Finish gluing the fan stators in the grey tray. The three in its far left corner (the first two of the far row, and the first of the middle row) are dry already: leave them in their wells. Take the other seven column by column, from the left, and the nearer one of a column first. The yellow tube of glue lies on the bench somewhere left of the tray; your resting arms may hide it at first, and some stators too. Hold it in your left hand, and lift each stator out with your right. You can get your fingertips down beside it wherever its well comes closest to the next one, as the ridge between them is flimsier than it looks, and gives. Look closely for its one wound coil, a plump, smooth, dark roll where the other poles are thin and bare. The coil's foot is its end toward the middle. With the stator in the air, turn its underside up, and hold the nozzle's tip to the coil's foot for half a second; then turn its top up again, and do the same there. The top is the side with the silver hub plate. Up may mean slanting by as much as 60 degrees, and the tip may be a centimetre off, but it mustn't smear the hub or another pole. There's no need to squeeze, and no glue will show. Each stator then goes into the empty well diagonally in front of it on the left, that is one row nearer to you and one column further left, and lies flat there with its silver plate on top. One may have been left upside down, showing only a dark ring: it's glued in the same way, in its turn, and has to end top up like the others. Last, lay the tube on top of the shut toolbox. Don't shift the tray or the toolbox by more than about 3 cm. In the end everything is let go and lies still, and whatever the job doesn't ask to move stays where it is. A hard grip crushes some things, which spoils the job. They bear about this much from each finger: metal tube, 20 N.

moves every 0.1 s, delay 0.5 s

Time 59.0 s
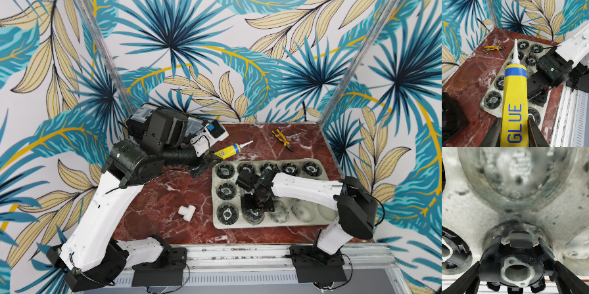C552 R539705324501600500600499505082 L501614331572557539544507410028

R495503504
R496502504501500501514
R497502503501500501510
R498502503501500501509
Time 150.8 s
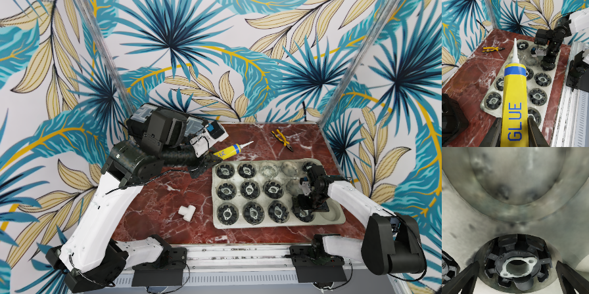C552 R595706329500600502600500504091 L501614331572557539542508410028

R542495589502495499500
R542495588503495499500
R541496583502495499500
R532504561500495499500
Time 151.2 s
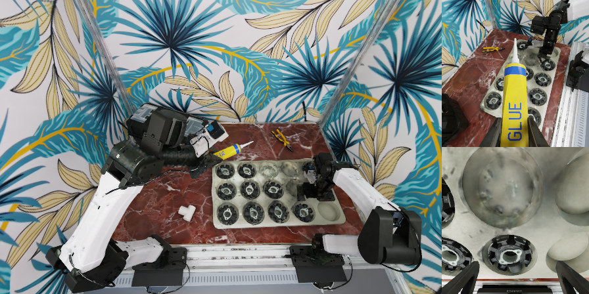C552 R600700337500600499600500501091 L501614331572557539542508410028

R523512542498496500500
R511518517496496500500
R505520507496497500500
R502514501498498500500
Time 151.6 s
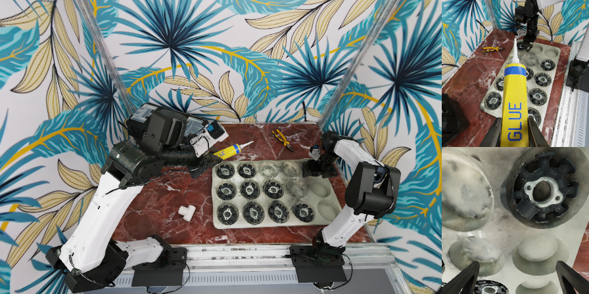C552 R616700371501600501600499501091 L501614331572557539542508410028

R502507502
R502505500
R502504499
R501504498
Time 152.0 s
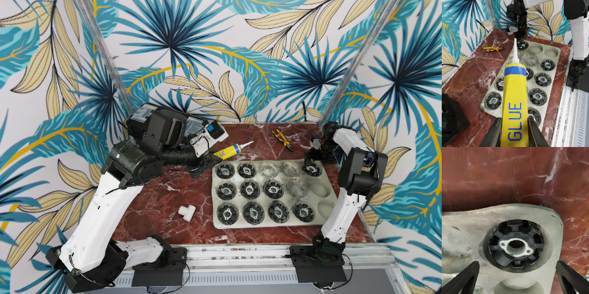C552 R621705382500600499600500503091 L501614331572557539542508410028

R501503499
R502502499
R502502498
R501502499
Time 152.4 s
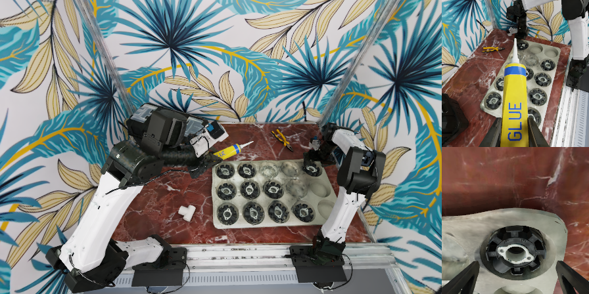C552 R621707382501600500600499503091 L501614331572557539542508410028

R500502499
hold
hold
hold
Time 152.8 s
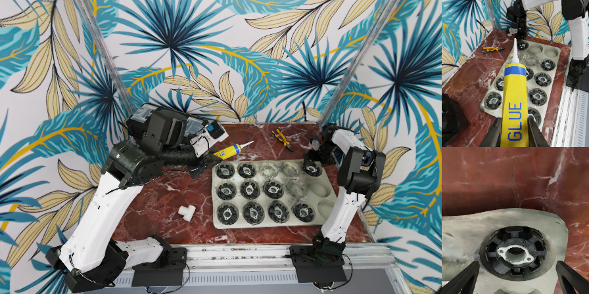C552 R621707382501600500600499504091 L501614331572557539542508410028

hold
R499506500
R499512500
R499519500
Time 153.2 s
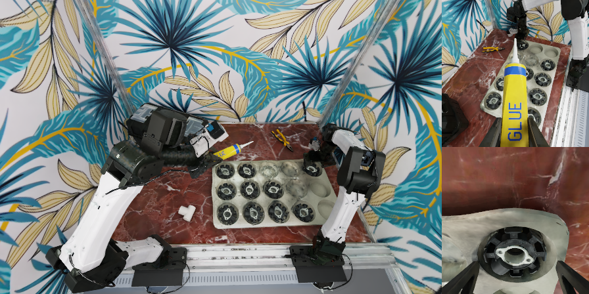C552 R621707382500600500600500504091 L501614331572557539542508410028

R500522500
R501515502
R502508504
R503504505
R503503505
R503502504
R503502504
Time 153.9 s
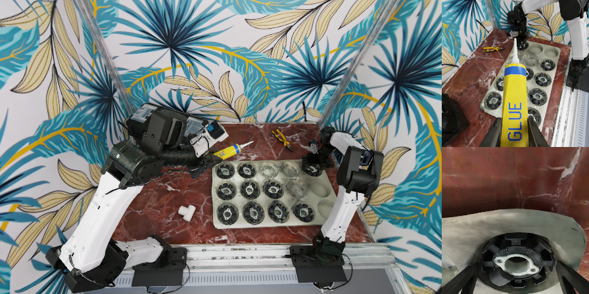C552 R621712381499600498600501504091 L501614331572557539542508410028

R503502503
R502502503
R502501502
R503501502
R503500501
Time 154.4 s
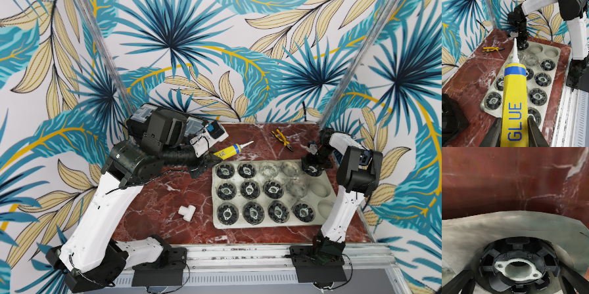C552 R620713381499600498600501504091 L501614331572557539542508410028

R503500501
R502500501
R502500501
R502500501
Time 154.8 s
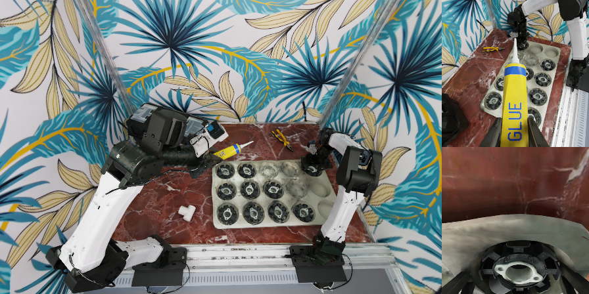C552 R620714381499600498600501505091 L501614331572557539543508410028

R502500501
R502500501
R502500501
R502500501
R502500501500501499475
R502500501500501499475
R499486499500500501484
R498473499499500501484
R497449500501500501484
R495426501503501501490
R481428503512503502490
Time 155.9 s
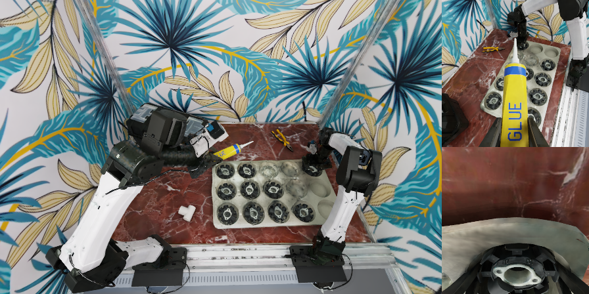C552 R621714382501600499600499504082 L501614331572557539543508410028

R467435505521506502490
R444439506534508507490
R426442515546509511490
R415437519554509520490
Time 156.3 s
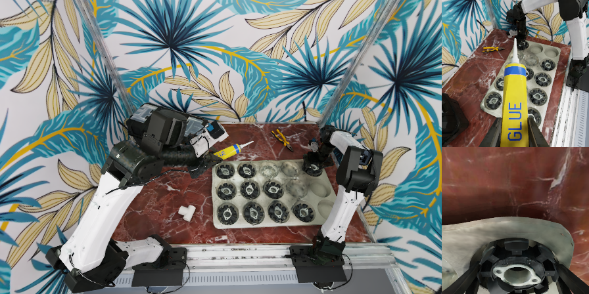C552 R623707384503600500600497504082 L501614331572557539543508410028

R412428525561508527490
R412415521563505537490
R410406514563502543490
R409396499560496550490
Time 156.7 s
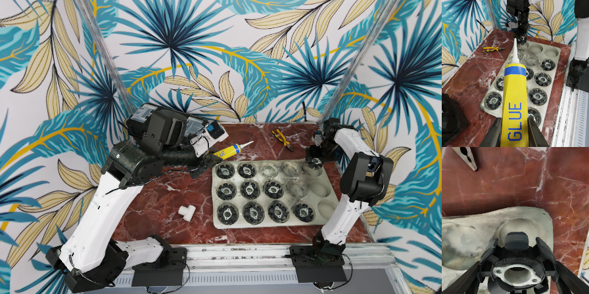C552 R614694382506598521600495496082 L501614331572557539543508410028

R409388486558490554490
R416382466555483559490 L501501501499501501500
R422378451552478561490 L502502501
R433378431549471563490 L507506501497502502500
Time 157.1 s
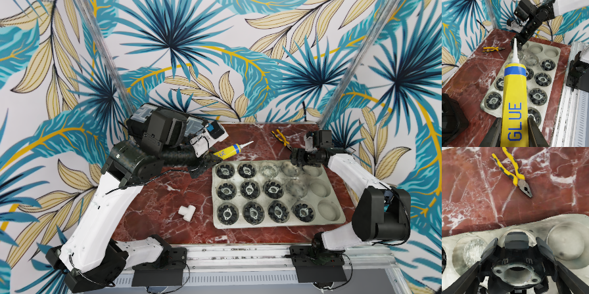C552 R590683381490576565597521491082 L501614331572557539543508410028

R441377416547466564490 L510509500496502503500
R459386407543463561490 L515514501494504504500
R473393402540462557490 L519517501493504505500
R488408416534469545490 L520517499493505505500
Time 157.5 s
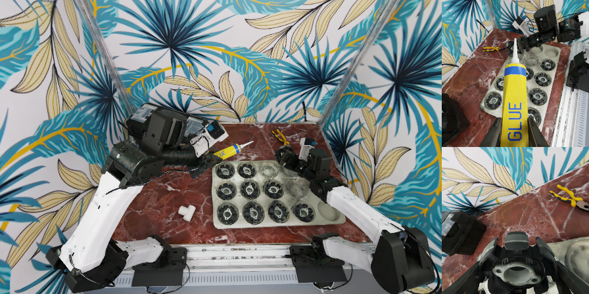C552 R566666372460530587577563513082 L501615331572558539543507410028

R498422431529475534490 L520515496493505505500
R504440452523484523490 L517509489495506504500
R504457465517489514490 L516504483497508502500
R501471472513491508490 L512500481498507501500
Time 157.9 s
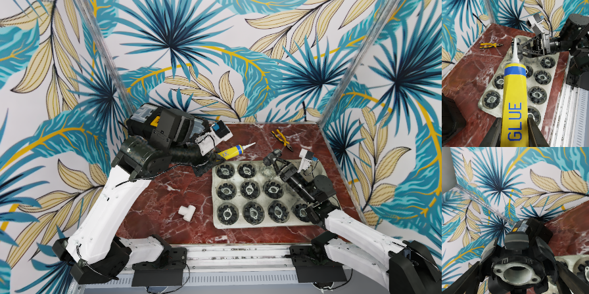C552 R550647353437478574528583548082 L505619334570562534541504409028

R500477476511493505490 L509498482499506501500
R499480478510493504490 L505497488499504501500
R498482479509494503490 L503497492
R498485482508494502490 L501498495
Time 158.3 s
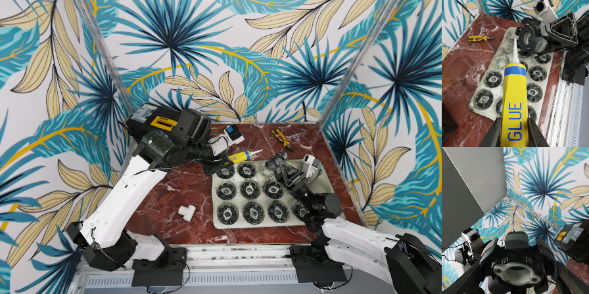C552 R549634342437451560500578563082 L511624333569567527536501407028

R499489487506496501490 L500499494
R499495494503498500490 L500499494
L500499494
R499501502 L500499495
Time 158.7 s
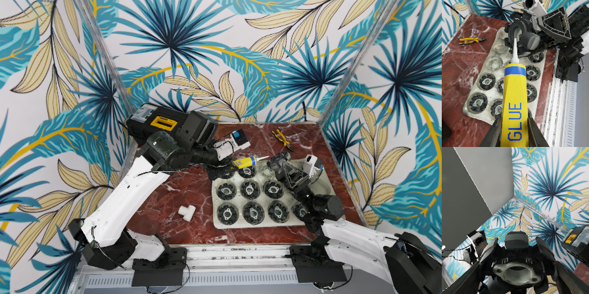C552 R549630340438446556495575566082 L514624330570567523531501405028

R500501503 L500499497
R500501503
R500501503
R500501503
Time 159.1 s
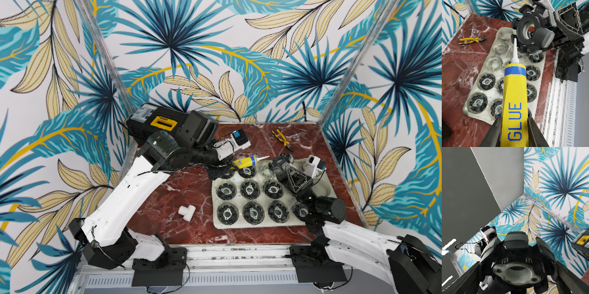C552 R549627335436441550490570571082 L514624329570568523530500405028

R500501503
R500501502
R500501502
hold
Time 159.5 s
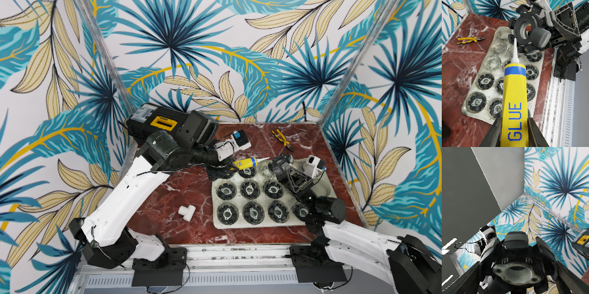C552 R549627335436441549490570571082 L514624328570568522530500405028

hold
hold
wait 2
L503501496500502500500
L506502492500504500500
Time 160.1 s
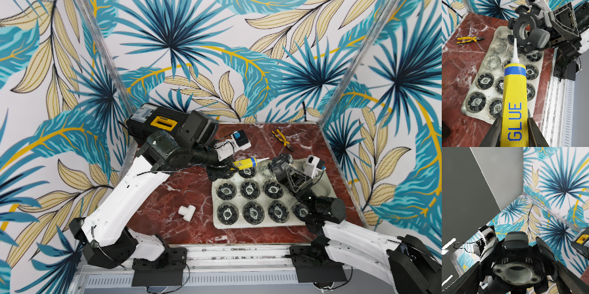C552 R549627335436442550490571570082 L514624328570568522530500405028

L509503489499505500500
L509504489499505501500
L507504493499503501500
L504503497
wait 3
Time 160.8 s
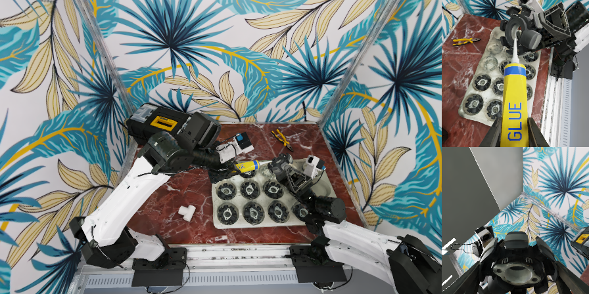C552 R549627335435442550490571570082 L516624326571568519526500403028

hold
L490501502
L480501504
R498503505495501497490 L466502503497498498500
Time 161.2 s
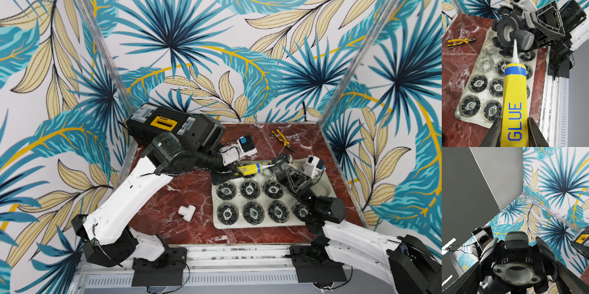C552 R549627335435442550490571570082 L517625324571569517524499403028

R496507510490502493490 L456504500493496495500
R493521521477505483490 L470508486483491489500
R490535533464508474490 L491511474475486484500
R489557542451511463490 L512515468466480478500
R489580548441512454490 L522512471462474474500
R494600544434513445490 L527509475460468472500
R501609534431512439490 L528504480459465471500
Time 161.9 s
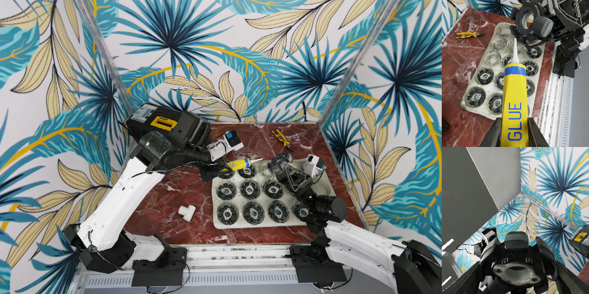C552 R548626336434447553493575566082 L505626329570568522535494406028

R512606518431510435490 L527502485459461470500
R523600503432507434490 L526502490459458471500
R534591488434504433490 L526504493458457470500
R543580474436500434490 L527505496458457470500
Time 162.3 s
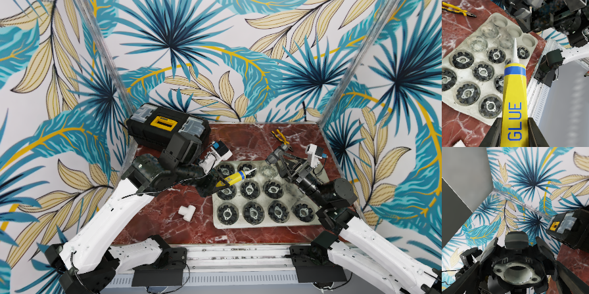C552 R545630347430488570519592535082 L508635316578561514548456424028

R546563466444497442490 L527511505463461471500
R547548460452495450490 L527515512468466472500
R542531459466495464490 L526515521479476476500
R534516465477496475490 L526514525488485479500
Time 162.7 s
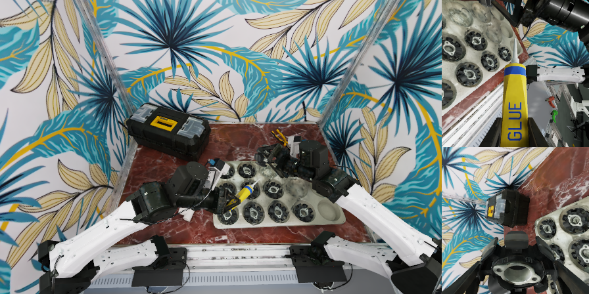C552 R544652357450563559566572479082 L517641305585550516553423465028

R525508472486497484490 L527503527495491484500
R518505479490497489490 L526496527499494487500
R514506484493497491490 L521487521500496490500
R512507487494497492490 L516485515501498492500
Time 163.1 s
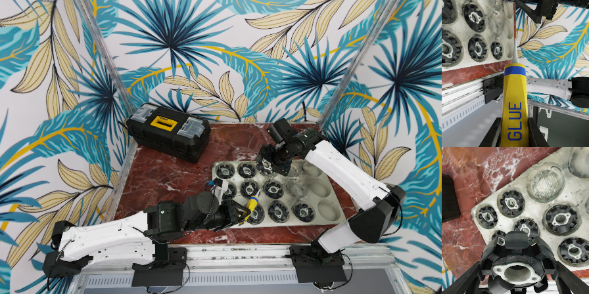C552 R551667355488597520589520458082 L525652303586542527542409508028

R511507489495497493490 L509483509502499493500
R509506490495498494490 L505481506502500493500
R506506492496498495490 L503483505502500494500
R504505494497499497490 L502486504502500495500
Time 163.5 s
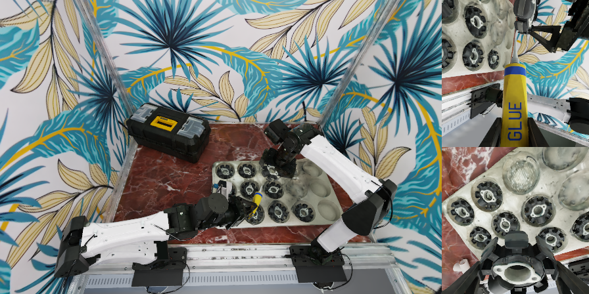C552 R554667351494599513590511458082 L531657310587538532535408516028

R502503497 L502486504502499495500
R502502498 L501487504502499495500
R501502499 L501488504502500496500
L500491503501500497500
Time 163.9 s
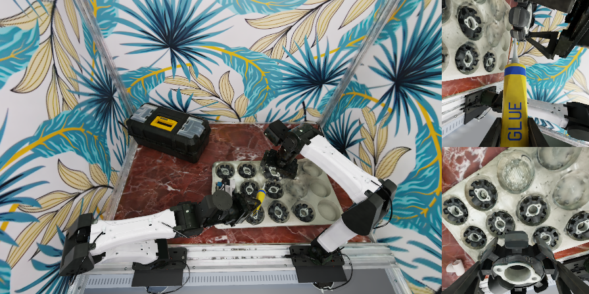C552 R556668349498599511591506459082 L534657312587536533532407517028

L500494501
L500497499
hold
hold
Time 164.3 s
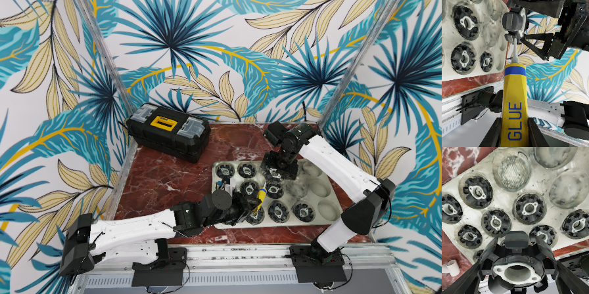C552 R557669348500600509592503460082 L534655312588534534530406516028

hold
L502500502
L505500505500499501500
L513501512500498502500
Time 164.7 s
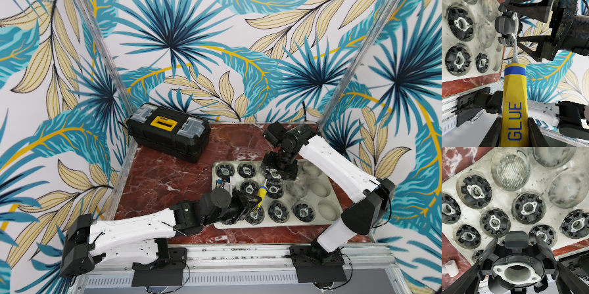C552 R557669348501600509592503460082 L535654313589532534528405516028

L519503518499496504500
L518506518499496505500
L514507515499497504500
L506507509499498503500
L503508506499499503500
L501509503500499503500
